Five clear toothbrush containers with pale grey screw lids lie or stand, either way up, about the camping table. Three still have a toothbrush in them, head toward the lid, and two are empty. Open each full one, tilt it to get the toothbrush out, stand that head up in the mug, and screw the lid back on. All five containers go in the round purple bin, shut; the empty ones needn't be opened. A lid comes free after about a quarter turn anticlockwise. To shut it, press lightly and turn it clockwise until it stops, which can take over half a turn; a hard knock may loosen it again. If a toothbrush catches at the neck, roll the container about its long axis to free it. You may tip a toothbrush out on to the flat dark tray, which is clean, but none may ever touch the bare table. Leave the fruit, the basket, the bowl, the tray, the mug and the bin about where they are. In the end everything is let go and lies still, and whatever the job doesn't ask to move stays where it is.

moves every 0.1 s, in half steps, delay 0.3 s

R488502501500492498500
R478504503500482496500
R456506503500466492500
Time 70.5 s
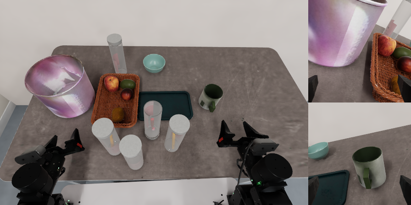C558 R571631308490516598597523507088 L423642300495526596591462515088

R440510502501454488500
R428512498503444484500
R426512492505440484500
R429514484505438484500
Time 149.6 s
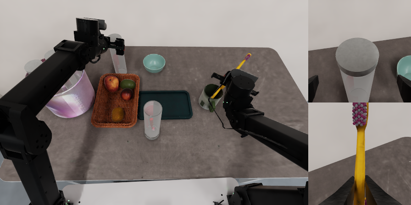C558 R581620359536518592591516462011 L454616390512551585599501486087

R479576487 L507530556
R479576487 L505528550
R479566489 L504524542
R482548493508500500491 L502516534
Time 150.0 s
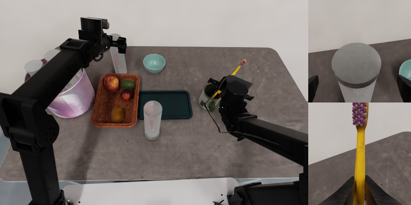C558 R578631357536520591591514461011 L455620399512551585599501486087

R486540493506500500491 L500514528
R490528495 L497510514500500500460
R490524495 L496504506500500500460
R494512496502500500519 L496498502500500500460
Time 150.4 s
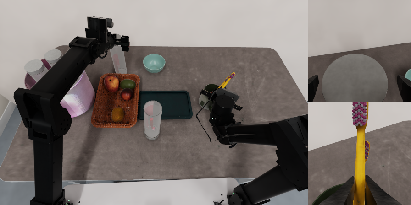C558 R575643355536519592591515461011 L456624406512551585599501486087

R496504498502500502519 L498498502500500500460
R498500498502500500515 L498498502500500500460
L498498502502500498460
R491500479 L498478502
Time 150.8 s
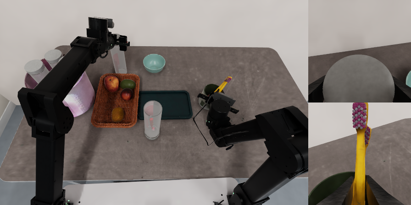C558 R574646354536518592591515461026 L456624406512552585599501486066

R484498461 L498458502
R472490432 L493420490504500498490
R465488412 L485398477
R451514407492494498500 L472386458504500498490
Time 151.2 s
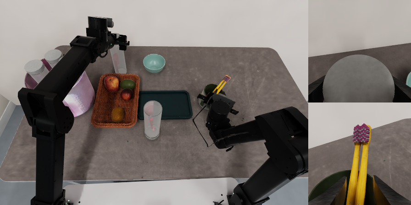C558 R572646351535517592591515462028 L456621407511551585599501486066

R441542410484486495500 L465378444506500496490
R429570420476476493540 L462390428
R422580425472472492540 L465392418502500496490
R418586429470468492540 L463398408504500496490
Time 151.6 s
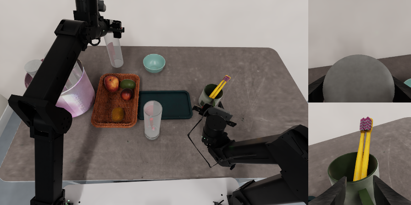C558 R562647334531520593593513467028 L451601401512548587599500487066

R416588429471468490529 L464406404
R416576431473466490516 L462414402502498496490
R416560431475466490506 L460418397504498494490
R419516441482466493500 L456422395506498494490
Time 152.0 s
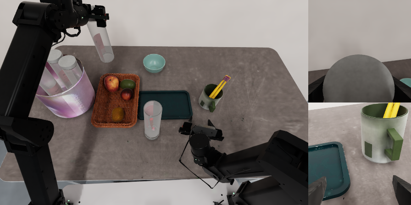C558 R546662321512535593599503486082 L444580385512545589599498488066

R423482447488466493500 L452422393508498494490
R426438458496466496500 L440438394508494496490
R426416462498464496500 L428454398510492499490
R432402470500466494500 L409478409510486503490
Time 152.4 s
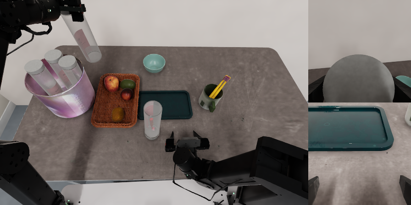C558 R529665310492545589600500509087 L435564366511540591599495490066

R435398474500466492500 L397492418514484505490
R443400481500470492500 L398502428516482507490
R447404485500472492500 L404506434518480509490
R461430490500478492500 L431502452516484509490
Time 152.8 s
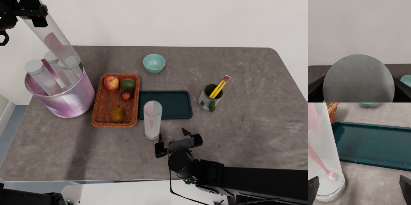C558 R515645304473543586596502529087 L417560347502536593600495500066

R472450492500484492500 L448498465514488507490
R486478493498490494500 L479494483510496505490
R494494496500494496500 L494492492506500502490
R498502498 L506490496
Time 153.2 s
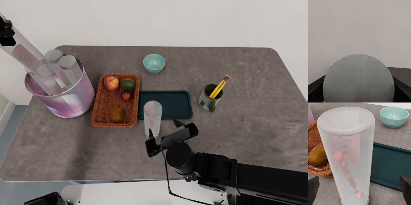C558 R507629303462543582591500542087 L401563338488529595599498513066

R498502498 L504492496
L504492496
L504492496
L504494498
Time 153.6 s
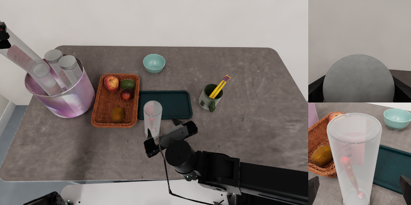C558 R506629302462544581590498543087 L400563337487528595599498514066

hold
hold
hold
R493506512 L506520504498500500490
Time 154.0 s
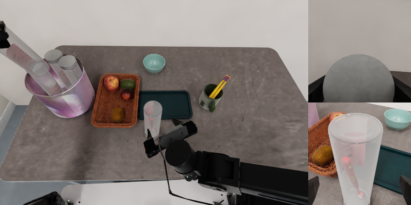C558 R506628302461544581590498544087 L400562337488526596599499513066

R486514525 L508542508494498500490
R478520539 L511574517490494499490
R471524546 L513594521488492499490
R473518545 L515604523488490499490
R478514539 L515604523490490497490
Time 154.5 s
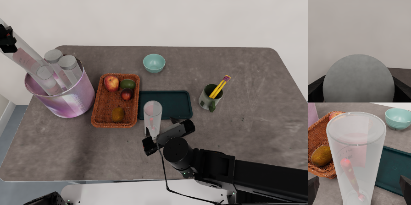C558 R504632306462544581590498544087 L403570338488530595599499513066

R480510529 L515600523490488497490
R484508525 L515598525490488497490
R491504516500500502460 L515598525490488497490
R498500508500502502460 L513600525490490497490
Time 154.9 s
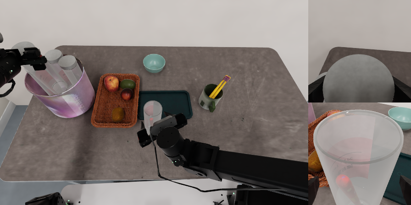C558 R499635313461544581590498544087 L407592342485539591599500516066

R500498502500502500460 L511584521492490500490
R500500502500500500460 L509570519494490500490
R502500502500500500460 L505550514498492500490
R500498502500502500460 L503540512498494498490
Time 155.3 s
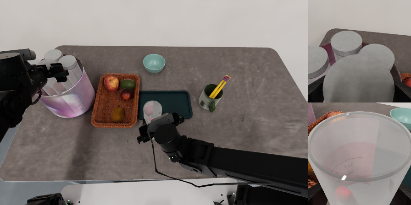C558 R498636315461544581590498544061 L411612346482547586598500521066

L501528510498494498490
L502524508
L498514504500496500514
L496504502500496502510
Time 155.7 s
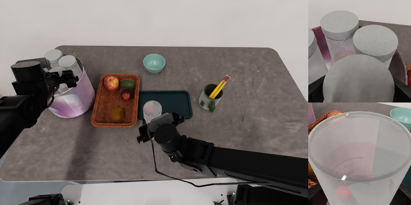C558 R498636315461544581590498544061 L412620348480549585597500523066

L496498502500496500508
L496502500
R500480500 L499486486
R500458500 L504472472
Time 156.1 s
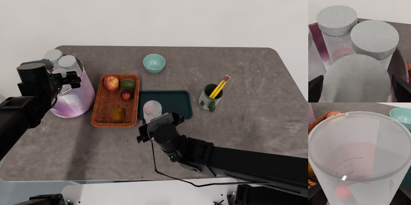C558 R498636315462544581590498544061 L413622349479549585597501524075

R510464505489504509490 L509448450
R519484509477508517490 L514436435
R535514514458514532490 L524448435494504496500
R543526517447520545490 L535470446491510489500
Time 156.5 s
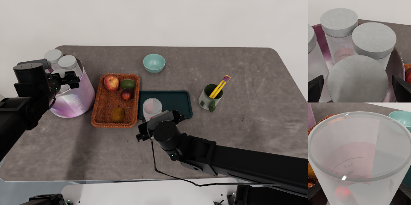C558 R498630316461544581590501543061 L414617344479549585597500524075

R543532519439526553490 L558506465481522477500
R539536518435528556490 L577524480476532469500
R537524514432530558490 L589538493474538462513
R535510510432530558490 L592544499472542460513
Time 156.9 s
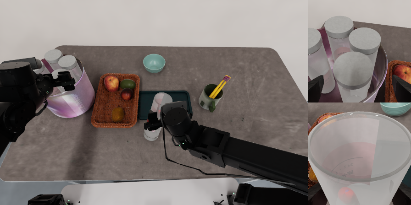C558 R507633320460557572591532526061 L420608335487552585598495518075

R527498510432532560490 L588544507472542458508
R523494511432534558490 L581542513472542458500
R519498523432538558490 L574538510472542458500
R516504533432540558490 L574532506474542458500
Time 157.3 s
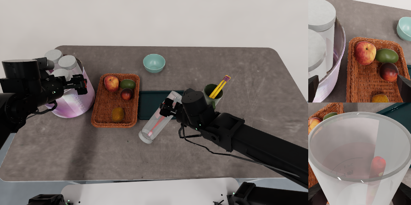C558 R515635324451567555574565486061 L436616335522564574596473495087

R512508541432542558490 L576514496475544456500
R509506545432544558490 L581500491475544456500
R507502545437542556490 L581486487477544457500
R508500543441542555490 L583482485477544457500
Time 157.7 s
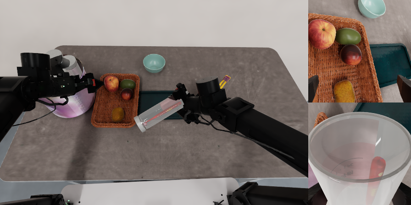C558 R520636332440568543539571442061 L450622338556564553582447479087

R504498532453532543490 L579480483476542459500
R503496524464522534490 L575482480476540461500
R499494510481510519490 L559484483482530469500
R496496502491502510490 L543486484485522475500
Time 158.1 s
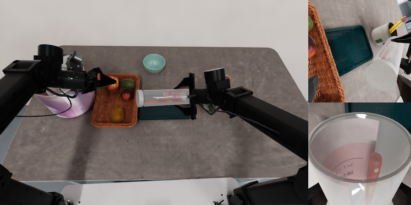C558 R522638341431562537499551414061 L464619337582551526558424469087

R494496496498498506490 L523490489491512485500
R494498496 L510496493494506492500
R496498496 L502500494
R496496496 L502500496
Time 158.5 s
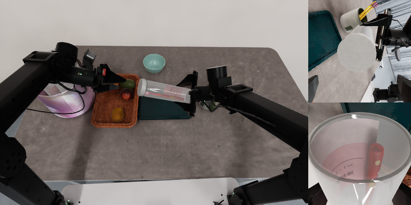C558 R523638343429560536491543410061 L473617336591540510541414469087

R498498498
hold
hold
hold
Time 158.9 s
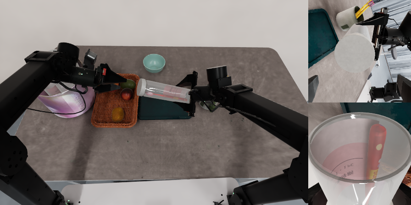C558 R522637342428559535491543410061 L473617335592539509540414469087

hold
hold
hold
L514506503
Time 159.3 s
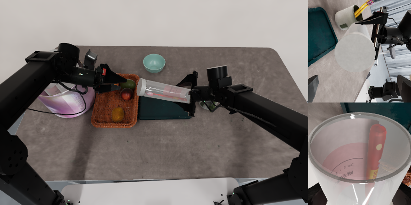C558 R522637342428559535491543410061 L473617335592538508539413470087

L530514508
L549524513500502500500
L557532519498500500500
L553532519
L545526517
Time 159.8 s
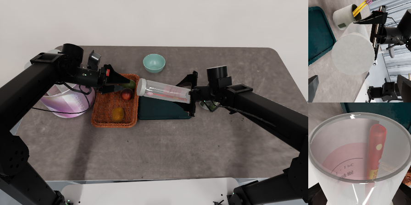C558 R522637342427559535491543410061 L479618335593537507537413469087

L535518512
L531516510
L516512509502496502460
L504508508502498502460
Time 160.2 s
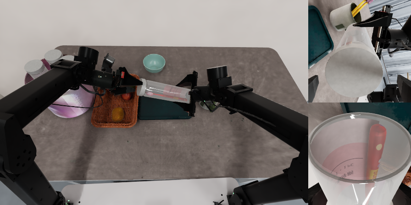C558 R522637342427559535491543410061 L488623337593537505537412469087

L498506508500498502460
L500502504500498500460
L500500504494496500460
L500500504486492499460
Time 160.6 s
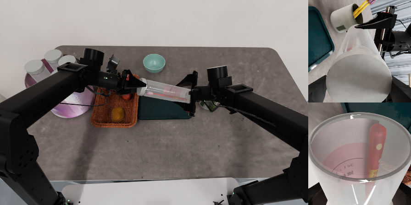C558 R522637342427559535491543410061 L490624338592538506538412470066

L500500502458482498490
L498500502436474496490
L498500502406462494490
L498500502386456493490
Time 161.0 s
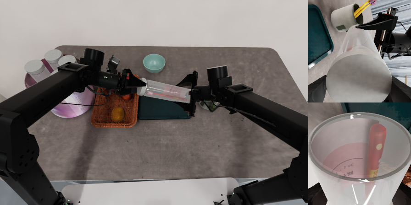C558 R522637342428559536491543410061 L490624338593537506538409481066

L498502502376452493490
L498502502372450492490
L498502502376450493490
L498502502378452493490
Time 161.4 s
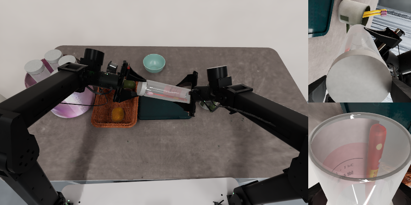C558 R522637342428559535491542410061 L491624337593537505531417547066

L498502502400460494490
L498502500418468495490
L492500500446478497490
L486498499466486498490
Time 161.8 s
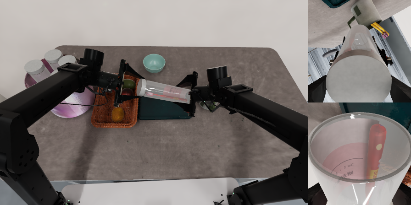C558 R522638342428559535491542410061 L491623338593537504508468595066

L472494496482492499490
L460490496490496501490
L442482495
L432478492
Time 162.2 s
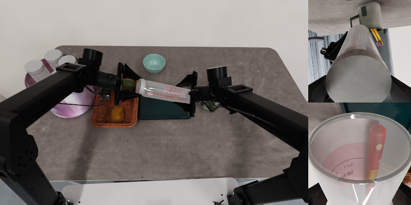C558 R522637342427559535491543410061 L489622338593536505498492600066

L440478490
L452482491
L474492492
L488500493
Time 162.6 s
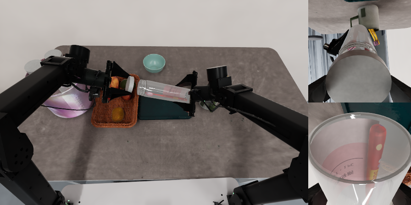C558 R522637342427559535491543410061 L478618338593537506497493600066

L498502496
hold
hold
R510512495496506492490
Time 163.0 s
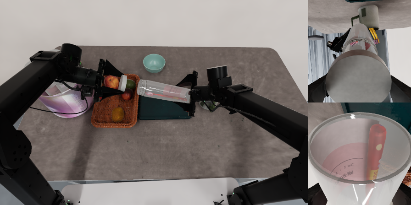C558 R522637342427559535491543410061 L474617337593537505497493600066

R521524491493512486490
R539546482490524473490
R551560477486532465490
R566570472482538457490
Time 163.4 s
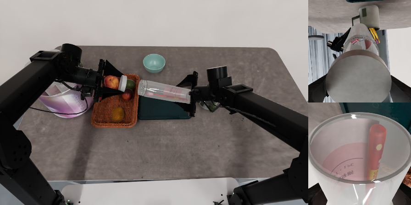C558 R524639342431562537490542410061 L474617337593537505497494600066

R572574470481542455490
R568566470482538459490
R560556473486532463490
R535522486492518465490
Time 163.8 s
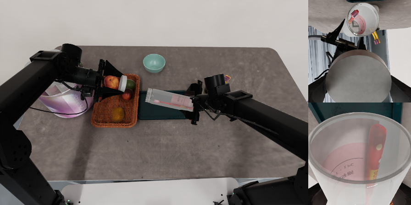C558 R534651337456580541480536409061 L474617337593537505497494600066

R514494495496506466490
R502480500498500468490
R504482496498500468490
R506490494496500470490
